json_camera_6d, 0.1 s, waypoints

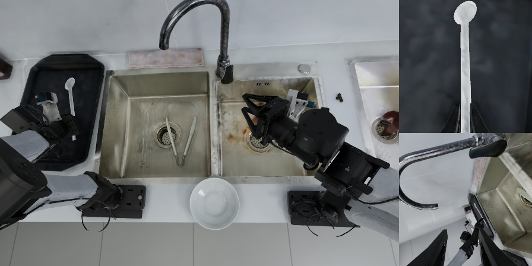R 114 -68 535, -62 -58 53, 8 63 78, 42. L -440 -46 768, -10 -38 92, 97 -25 1, 14. Camera 710, -6 -29 -96
{"right": {"position": [0.114, -0.068, 0.535], "rotation": [0.784, -0.520, 0.339, 0.080, 0.626, 0.776], "gripper": 0.042}, "left": {"position": [-0.440, -0.046, 0.768], "rotation": [-0.226, -0.893, -0.390, 0.969, -0.248, 0.009], "gripper": 0.014}}

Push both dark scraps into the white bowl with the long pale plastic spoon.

{"right": {"position": [0.114, -0.071, 0.531], "rotation": [0.784, -0.525, 0.330, 0.077, 0.610, 0.788], "gripper": 0.041}, "left": {"position": [-0.432, -0.052, 0.748], "rotation": [-0.233, -0.901, -0.366, 0.968, -0.251, 0.002], "gripper": 0.000}}
